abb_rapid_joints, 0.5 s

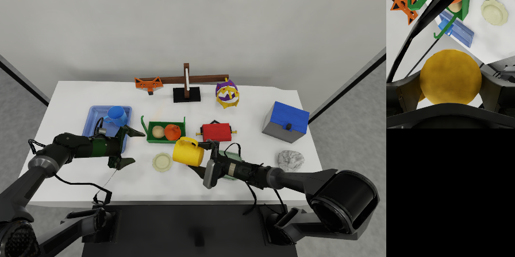R joints 31 94 -21 -35 -55 -31, 218 -7 220, 39 88 -27, -75 14 -65, 78. L joints 8 72 -34 -54 53 -12, 239 201 228, 30 -62 -73, -72 36 -60, 99. Camera -4 5 859, 46 -1 -89, 2 -100 2
T_ROB_R: MoveAbsJ [30.7,94.3,-20.7,-34.8,-55.5,-31.4], vmax, fine, tool0;
T_ROB_R: g_MoveTo 78.2;
T_ROB_L: MoveAbsJ [7.7,72.0,-33.7,-53.6,53.3,-12.4], vmax, fine, tool0;
T_ROB_L: g_MoveTo 98.6;

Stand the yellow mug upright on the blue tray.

T_ROB_R: MoveAbsJ [30.4,95.2,-19.4,-36.6,-60.7,-29.1], vmax, fine, tool0;
T_ROB_R: g_MoveTo 37.8;
T_ROB_L: MoveAbsJ [-6.7,87.6,-36.5,-74.7,63.9,-17.5], vmax, fine, tool0;
T_ROB_L: g_MoveTo 99.1;
